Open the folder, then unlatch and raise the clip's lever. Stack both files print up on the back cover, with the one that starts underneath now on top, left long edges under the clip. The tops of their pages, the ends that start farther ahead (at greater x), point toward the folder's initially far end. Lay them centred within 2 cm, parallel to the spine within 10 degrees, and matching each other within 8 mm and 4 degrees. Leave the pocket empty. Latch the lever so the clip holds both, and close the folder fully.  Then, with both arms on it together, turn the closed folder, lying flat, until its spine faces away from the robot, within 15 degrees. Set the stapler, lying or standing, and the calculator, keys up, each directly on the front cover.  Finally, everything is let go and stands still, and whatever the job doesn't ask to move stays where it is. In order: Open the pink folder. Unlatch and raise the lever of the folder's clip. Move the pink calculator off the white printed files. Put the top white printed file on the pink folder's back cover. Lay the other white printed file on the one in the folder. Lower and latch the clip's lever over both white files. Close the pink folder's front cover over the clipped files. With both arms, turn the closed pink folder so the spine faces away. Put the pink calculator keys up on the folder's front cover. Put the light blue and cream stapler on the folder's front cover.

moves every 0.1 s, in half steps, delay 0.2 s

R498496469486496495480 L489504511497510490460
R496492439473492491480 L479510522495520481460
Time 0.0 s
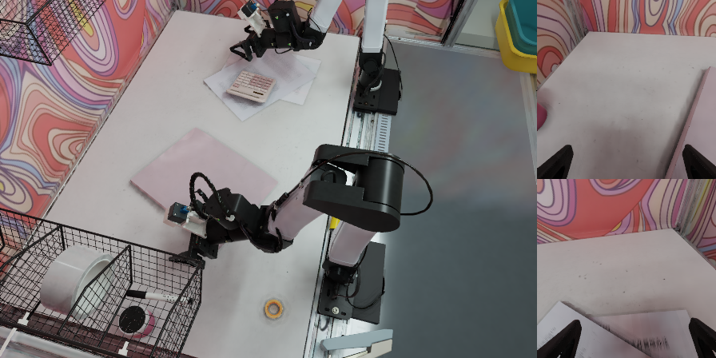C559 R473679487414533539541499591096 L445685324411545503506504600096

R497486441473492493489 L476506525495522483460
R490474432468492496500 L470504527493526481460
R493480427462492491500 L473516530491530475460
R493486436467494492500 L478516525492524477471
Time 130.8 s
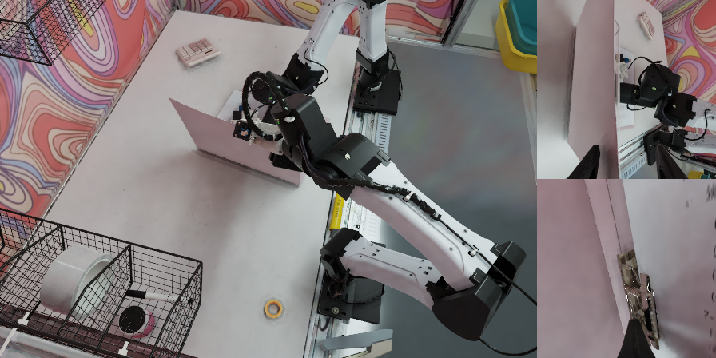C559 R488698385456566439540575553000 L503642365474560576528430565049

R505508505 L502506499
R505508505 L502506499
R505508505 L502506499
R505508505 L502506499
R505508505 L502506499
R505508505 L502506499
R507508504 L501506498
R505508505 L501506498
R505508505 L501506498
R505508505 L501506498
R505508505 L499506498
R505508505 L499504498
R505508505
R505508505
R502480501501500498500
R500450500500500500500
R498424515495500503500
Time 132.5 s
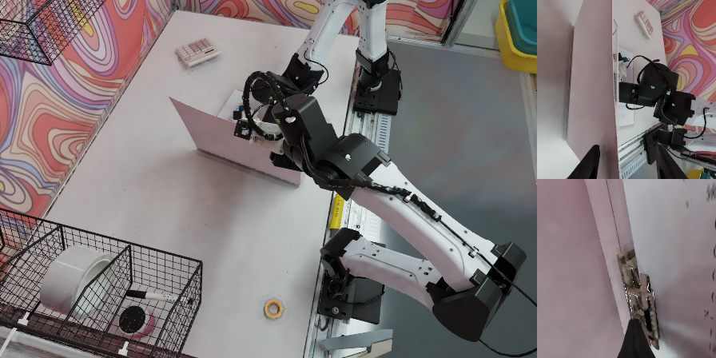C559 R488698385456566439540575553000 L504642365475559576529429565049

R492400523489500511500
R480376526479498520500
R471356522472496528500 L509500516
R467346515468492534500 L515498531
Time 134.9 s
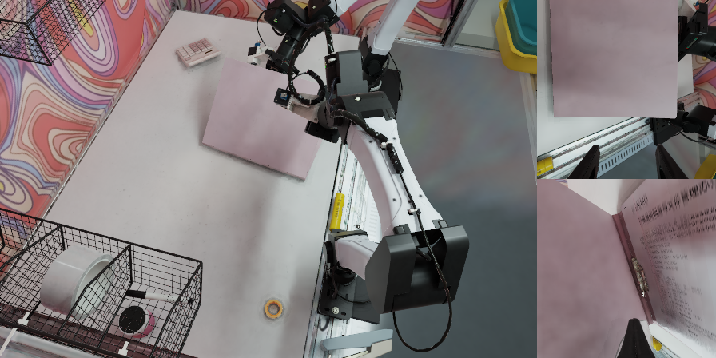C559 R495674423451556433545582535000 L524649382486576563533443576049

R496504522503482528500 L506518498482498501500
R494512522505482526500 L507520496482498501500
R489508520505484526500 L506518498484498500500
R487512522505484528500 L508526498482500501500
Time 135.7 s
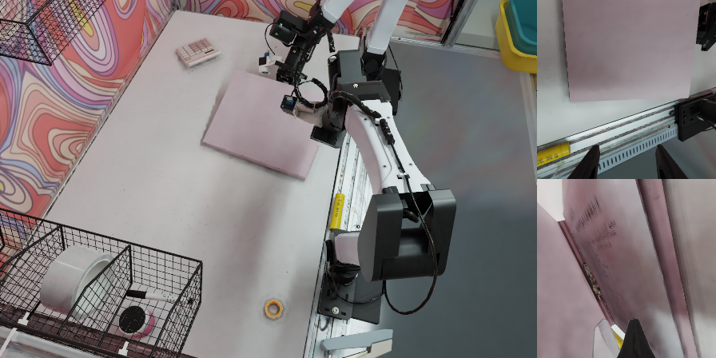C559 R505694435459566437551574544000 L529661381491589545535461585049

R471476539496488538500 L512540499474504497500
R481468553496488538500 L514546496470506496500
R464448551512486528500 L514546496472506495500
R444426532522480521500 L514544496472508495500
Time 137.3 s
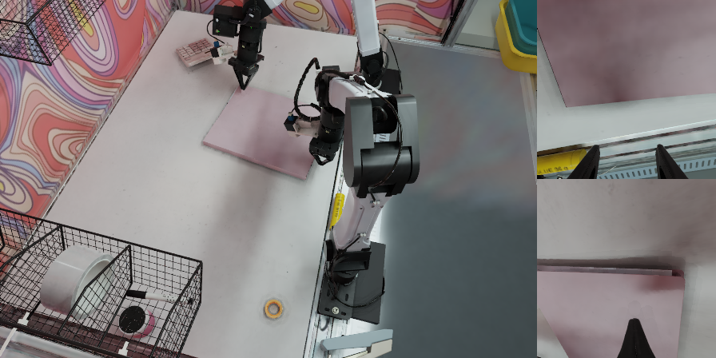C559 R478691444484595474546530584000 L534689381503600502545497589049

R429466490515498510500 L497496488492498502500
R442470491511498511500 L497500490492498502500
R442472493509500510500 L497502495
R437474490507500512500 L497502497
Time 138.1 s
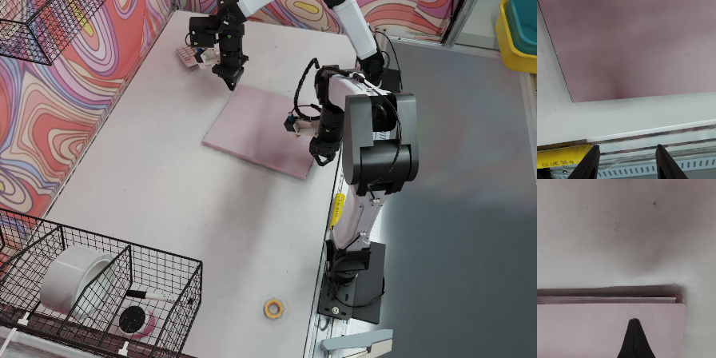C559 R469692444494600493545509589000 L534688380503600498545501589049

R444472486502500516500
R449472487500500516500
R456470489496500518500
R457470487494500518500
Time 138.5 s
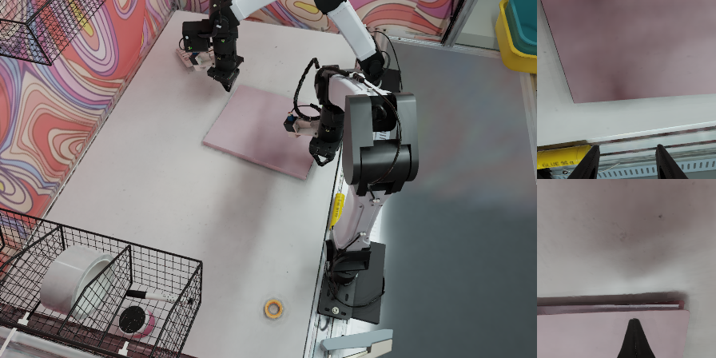C559 R467693444497600498544503590000 L534688380502600498545501590049

R455470485493500520500
R453468486493500520500
R459474486494500518500
R468480488496500516500
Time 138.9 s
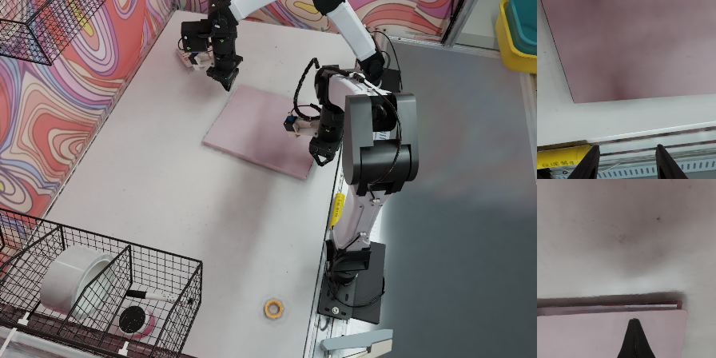C559 R466692444496600499544503590000 L534688380502600498544501590049

R483490490496500509500
R492494494
R497496497
R499496498
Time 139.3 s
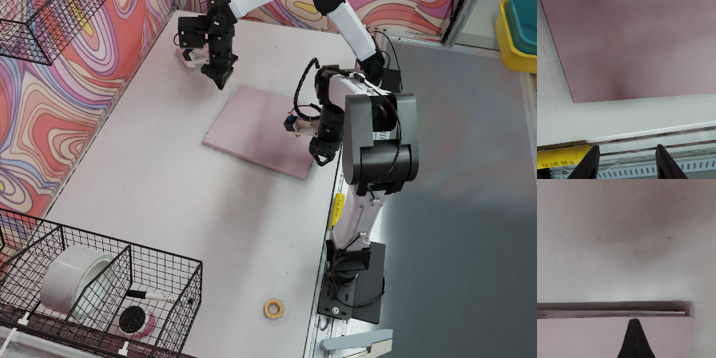C559 R462690443490599498544506590000 L534688380502600498545501590049

hold
R502496501
R502496501
R502496501
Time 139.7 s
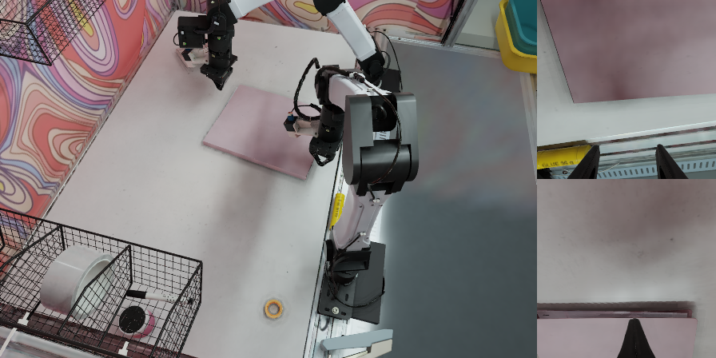C559 R461689443489599497544507589000 L534688380502600498545501590049

R502496501
R502496501
R502496501
R502496501
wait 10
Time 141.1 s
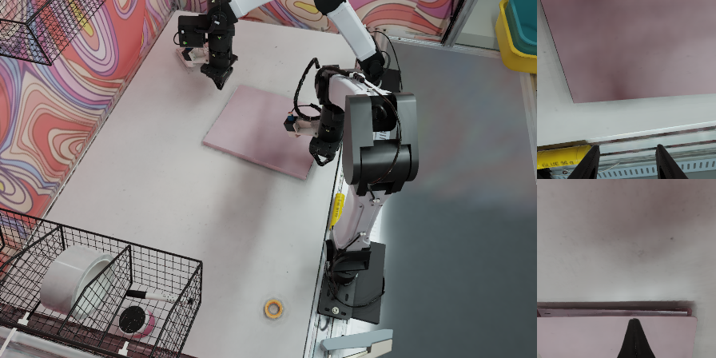C559 R461689443488599497544508589000 L534688380502600498545501589049

hold
R503530503504500484500 L494528502500500500460
R507558504506500467500 L491556505500500500460
R505572503506500469500 L488568503500500500468
R515590502506500476500 L487570499500500500489
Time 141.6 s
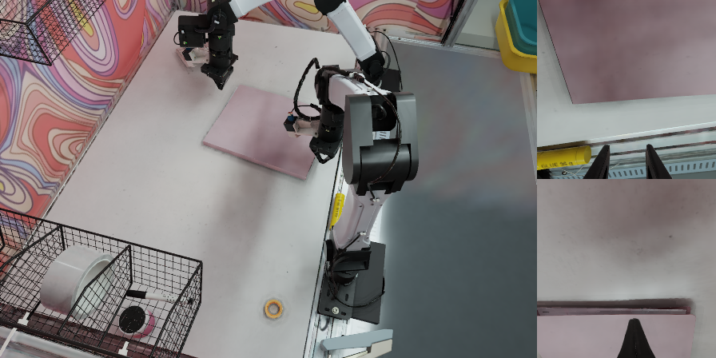C559 R462689443489599497544507589000 L534688380502600498545501589032

R537574500505500480500 L479544506
R538550494505500488500 L468524513
R529530500 L458514497
R525514508 L453508479
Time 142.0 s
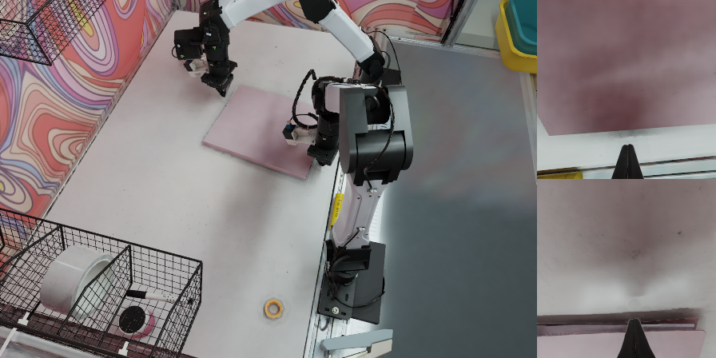C559 R464697443501600498545501589000 L533698381502600497545502589000

R529498523 L442506460
R542496532 L430504446
R541502530 L437496457505502503500
R545506527 L431492467507504504500
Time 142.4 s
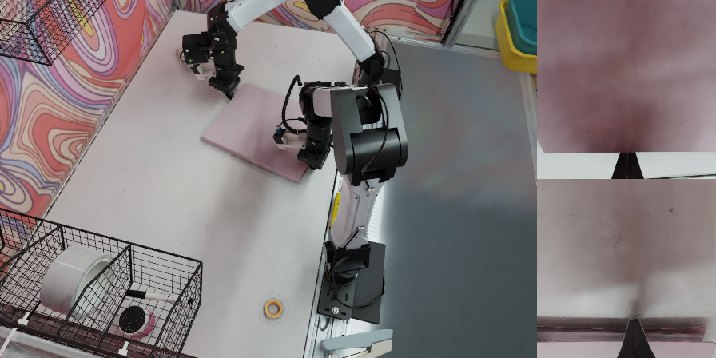C559 R468700444501600500545500589000 L528700379503600496544502590000

R548508524 L427494468507506504500
R554508525 L419496460507506504500
R563506518499494496500 L412498464507506504500
R562506514499494498500 L411496470507508504500
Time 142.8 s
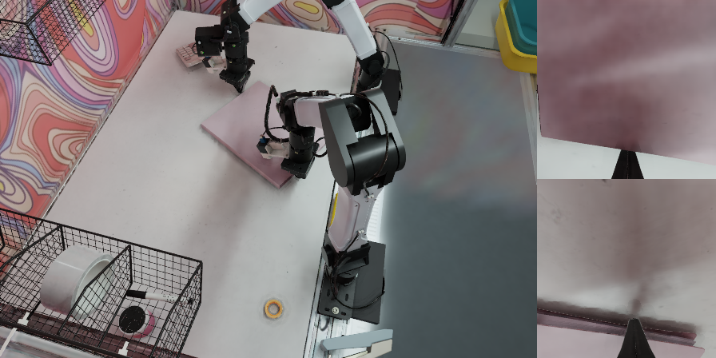C559 R477699450500600500547500588000 L516700371504600495542502591000

R561508511498494499500 L413496476505510505500
R561506502 L409496485505510505500
R559506497 L405496494505510505500
R558506493 L406498496503508503500
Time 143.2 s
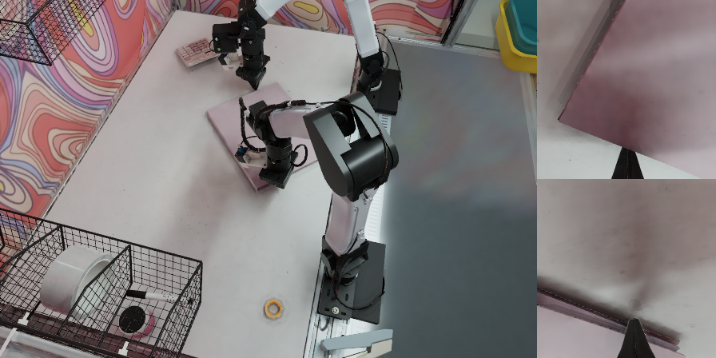C559 R488699453502600500547499589000 L503700366505600497542501591000

R560506486 L407500502503508503500
R561508480 L408500504503508503500
R557508474 L414500504502508501500
R557508464 L416500510501506502500
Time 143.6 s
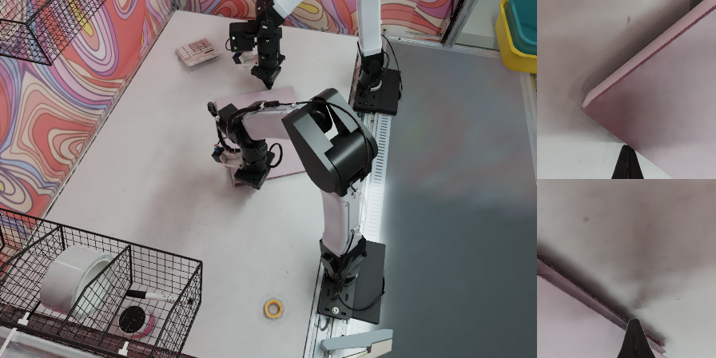C559 R499698453502600500546499589000 L488699366503600498542500591000

R555508458 L415500515
R549508460 L427500515
R543508459 L436500515
R539508461 L446500515
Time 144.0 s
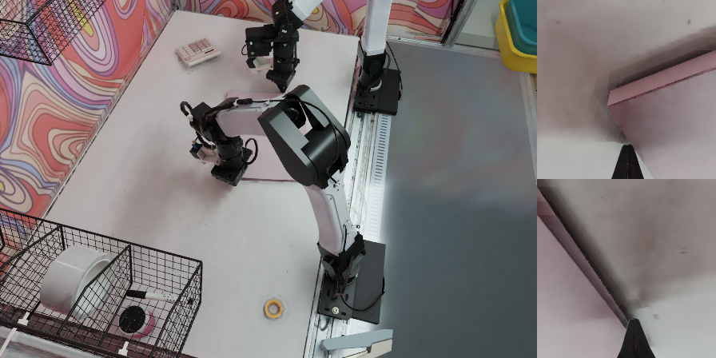C559 R510698448501600500544499590000 L474700369502600499544500590000

R526508472 L462500506
R513508488 L480502495
R505506509 L493500475
R508504523 L490496463
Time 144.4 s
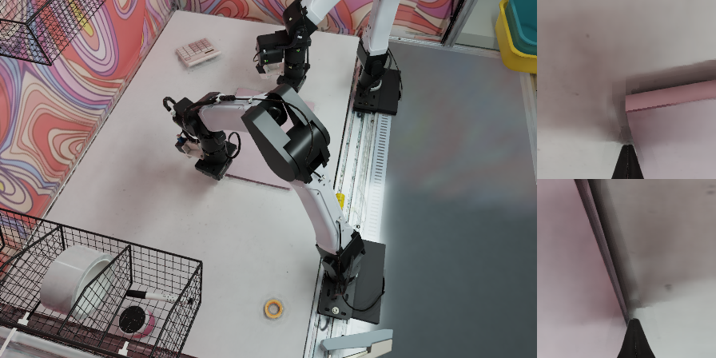C559 R516698443501600500543500590000 L465700372501600499545500589000

R509474525 L490466463
R508444521 L495436466
R507450511501496496500 L500436477
R503468503501494496500 L495442491
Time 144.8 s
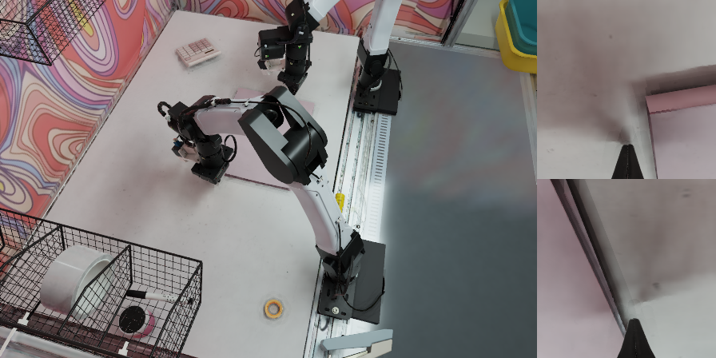C559 R516696445500600499546501589000 L464699369503600498545501590000

R507494502502494491500 L494458493505500503500
R507504502502496491500 L496472493
R502504501502496493500 L496476493
R498504501501496496500 L494478493505500503500
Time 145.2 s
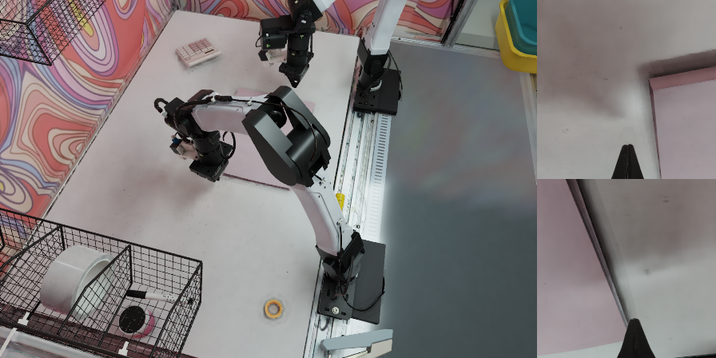C559 R517691446499600499546501589000 L464694368504600497545501589000

R496502501 L493478496505500505500
R496504501 L496482499505500503500
R498504501 L499492502
hold
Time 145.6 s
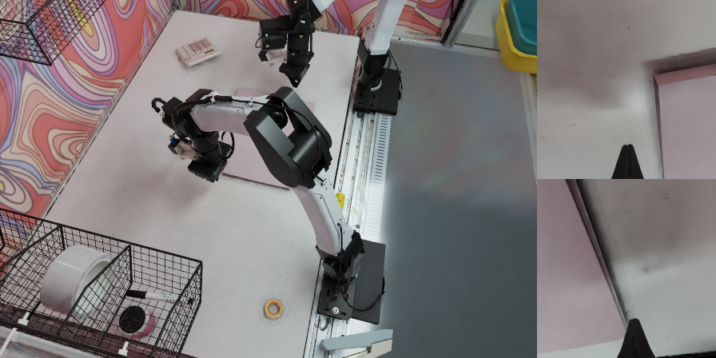C559 R517690446501600499545500590000 L464692367503600498545501589000

L502504501
L502504501
L500504500
L500504500
L500504500
L500504500
L500504500
L500504500
L500504500
hold
L500504500
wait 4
R485486506507492502540 L516500473501498504540
R472474510513484503540 L530494449502496506540
R460462513518478506528 L544488426505496509540
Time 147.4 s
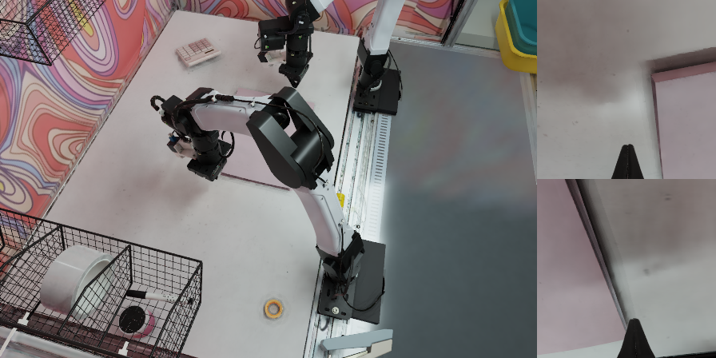C559 R517691446501600500544500590007 L464691367503600499545500589007

R473472514516482504500 L525474448507498512540
R476478517518478504500 L517470454509498518534
R474482519521474501500 L520476451509500518515
R460476521524470504500 L537484430506498515500
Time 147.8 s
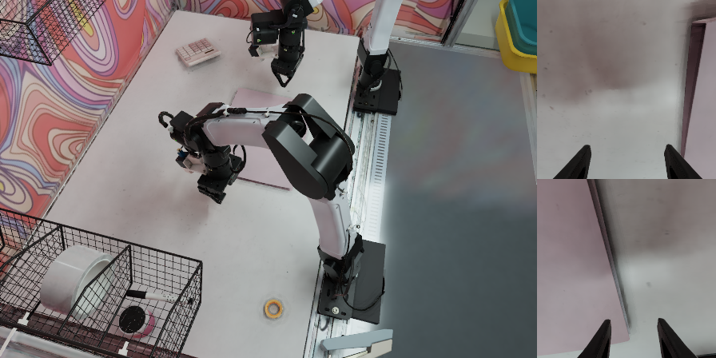C559 R510686447497600504538497592042 L470691357503600499542500591071

R465480518518476506500 L525484448506498513500
R466482520518476506500 L520482451506500515500
R463484522520474505500 L523486446504500515500
R451482526524472506500 L539486428504498515500
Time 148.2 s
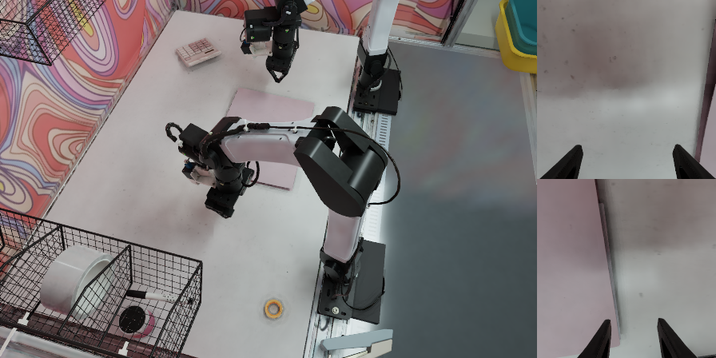C559 R505683450495599511529491595042 L476688347498600502540499592079

R460484521520478505500 L527486445504500514500
R458486522520478507500 L523486448504500515500
R453486525520476507500 L528490443504500514500
R441484528523472510500 L542492426504500514500
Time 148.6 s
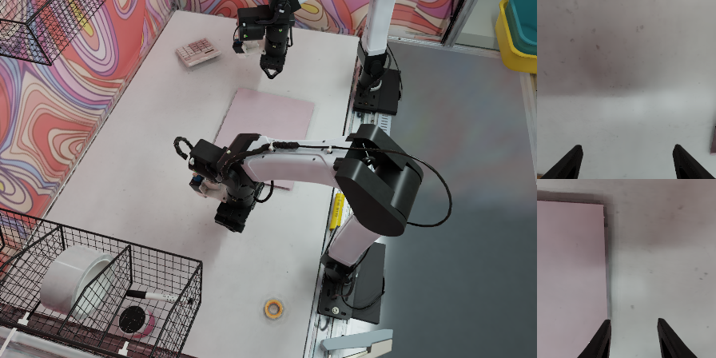C559 R500682452492598518519484597042 L481686338493600504538499592079

R450486522519478509500 L529490447503502512500
R450486524520478511500 L532492448501504510500
R445488527522476511500 L539496444502504508500
R436486530524474512500 L551498428502500508500
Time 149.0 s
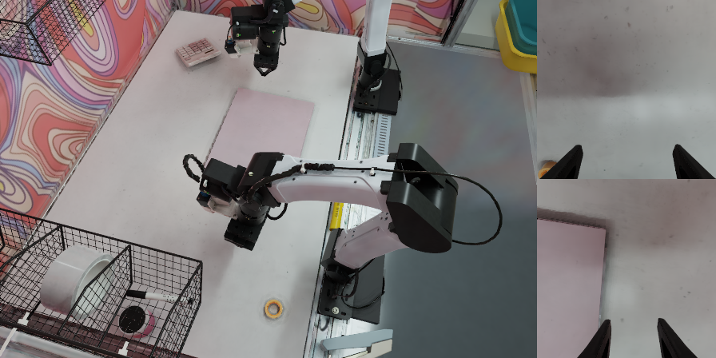C559 R493680455487596524507477597042 L485684328485599506535500593079

R447488525520480511500 L540496450502502506500
R445486525520478511500 L539498454502506506500
R441486526520476511500 L544502447503508505500
R429486529522474513500 L552500432504504507500
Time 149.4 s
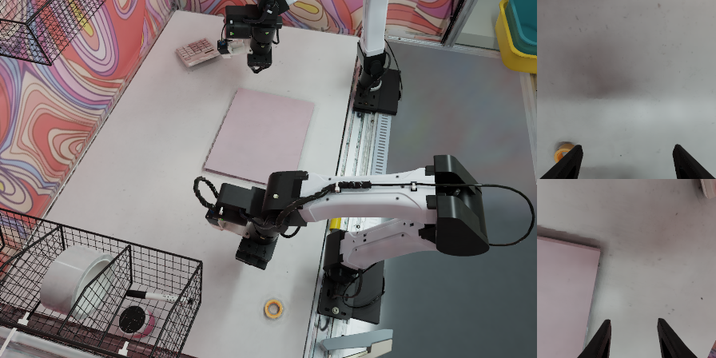C559 R487680458482594530497469595042 L490681318480598507532500595079

R442488524520480513500 L540500456503508505500
R442486524520478513500 L542502462502508499500
R438486525522476513500 L544506457503504495500
R429488529523474515500 L552504438503494495500
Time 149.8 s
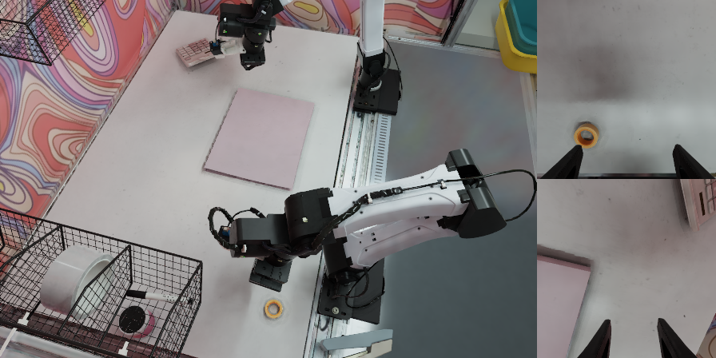C559 R480680461477591534488463592042 L495679307475597506528501596079

R442488524518480514500 L539504461
R440486522521480515500 L536500465501504498500
R434486524521478517500 L535496460501504498500
R427490528523474517500 L539494438499494498500
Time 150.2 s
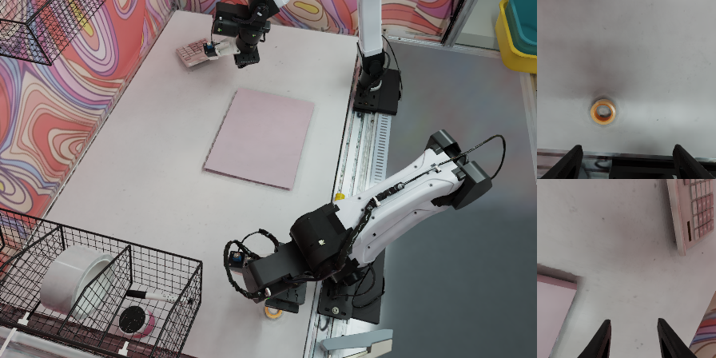C559 R475681464471588537479457588042 L502680297478597505518499598079

R438488525519480516500 L523490456
R436488525521480515500 L523490456499502502500
R432488524521478517500 L528490451501500502500
R427492528524474519500 L536488434498492501500
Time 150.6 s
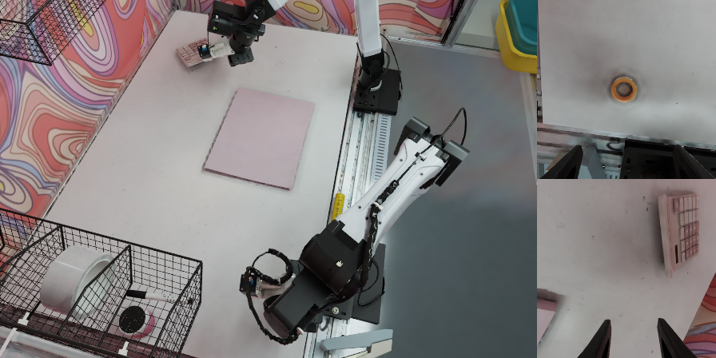C559 R467682467464584540471449581042 L509679288481598503511499599079

R424498533526472520500 L544490439498492499500
R423502535528470519500 L551490445497492497500
R432510531526472518500 L554492452497492495500
R452506521520480513500 L563492464497492490500
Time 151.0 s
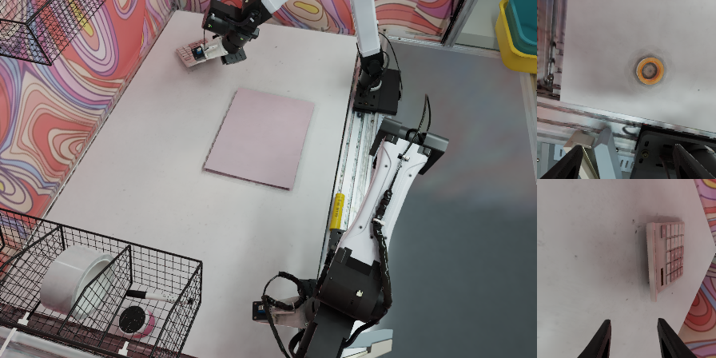C559 R459683471455579541463441572042 L516678278483598503500497600079

R467496509514488513500 L574496474498490484500
R476486502507494512500 L580498481501488481500
R482486501505496511500 L557498489500494484500
R488490501503498510500 L550498493500496485500
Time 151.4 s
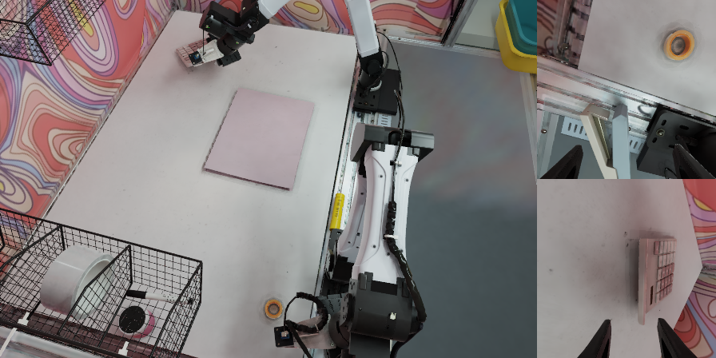C559 R453685475449575543458435564042 L526678272487599501489497599079

R489492499503500510500 L547498496501498487500
R492492500502500508500 L548498495501494487500
R494492502502500506500 L541498497501496487500
R497492503 L533498499499498490500
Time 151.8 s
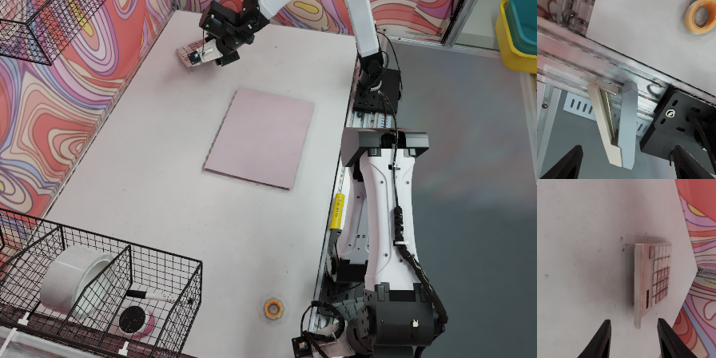C559 R452685475447573543459434562042 L534678270493600501483497598079

R499496502 L529498500500498492500
R501496502 L527498499500498492500
R501496502 L522498498500498492500
L522498498500498494500
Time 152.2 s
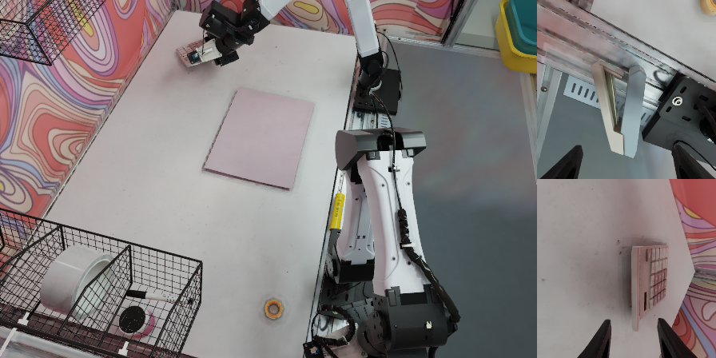C559 R451685475445572543460433562042 L539678269497600501479498598079

L522498498500498494500
L518498499
L510498499
L506498498
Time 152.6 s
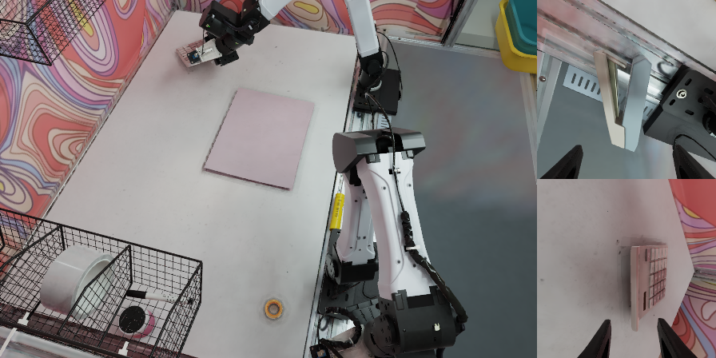C559 R451684475445572543460432562042 L542678269499600502477498597079

L504498499
L504498499
L504498499
L502498499
hold
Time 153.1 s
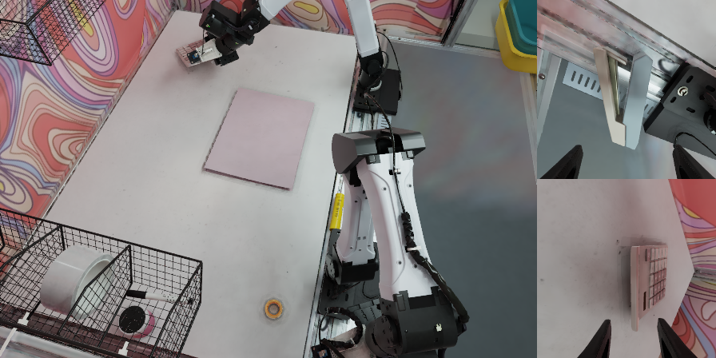C559 R451684475445572543460432562042 L543678269500600502477498597079

hold
hold
hold
R497508511 L504520499
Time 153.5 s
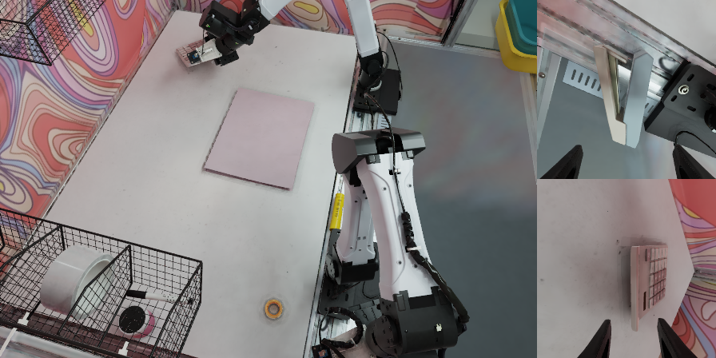C559 R451684475445572543460432562042 L543678269500600502477498597079

R490516525500502500500 L510540497
R484526533 L510562499500502500500
R474536534498504501500 L509576502
R474538519 L504558499
R468538511 L503552497
R465530507 L503548495
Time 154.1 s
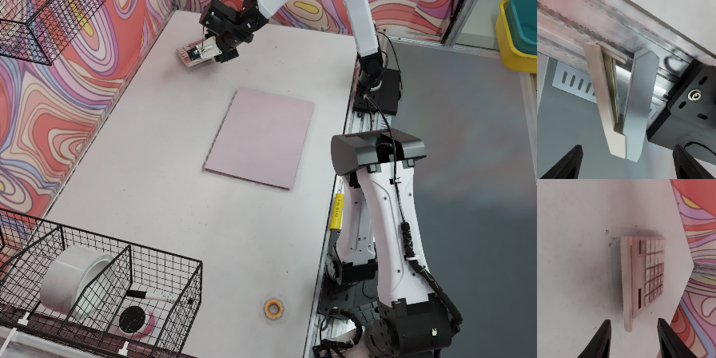C559 R451687480448572546461432562042 L544685270500600503478497598079

R459528509497496505500 L501552502
R465524507497496505500 L501542504
R471522506 L501536504
R474518503 L501534504
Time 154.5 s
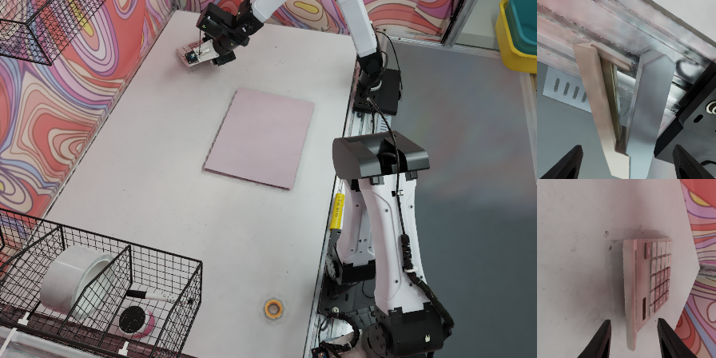C559 R449691482448572546461432563042 L544691269501600502479498598079

R471518501 L500536508
R474520503 L501534510
R474520503 L501534510
R476522502 L499534511
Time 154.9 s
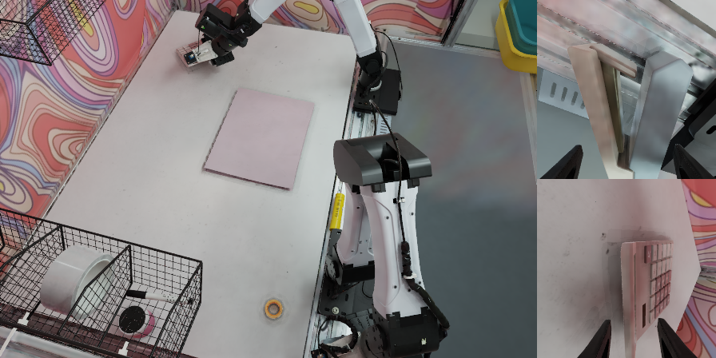C559 R447692483448572546461432562042 L545694268501600501479499598079

R475518500 L499530511
R479516499 L499522511
R481514499 L499518511
R481514499 L499516513
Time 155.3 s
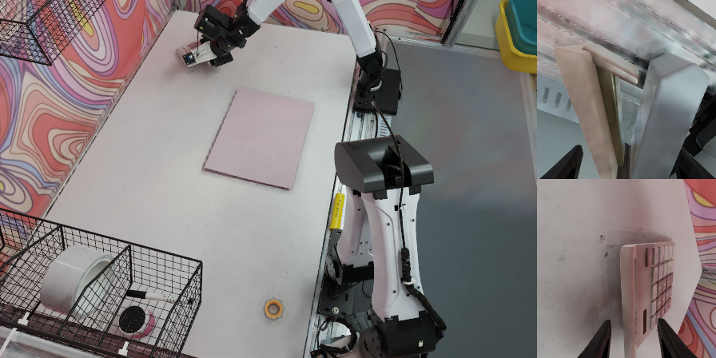C559 R446693484448572546461432562042 L545696268501600500479500598079

R483514498 L498516515
R483514498 L498516517
R487512497 L500514515
R491506498 L500508508
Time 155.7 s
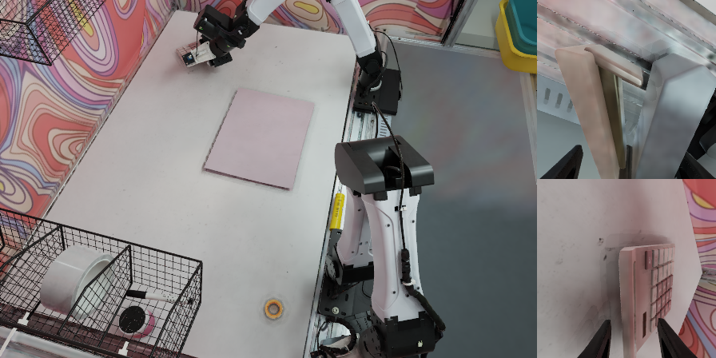C559 R445694484447572545461432562042 L545697268501600500479500598079

R494500500
R496496499
hold
hold
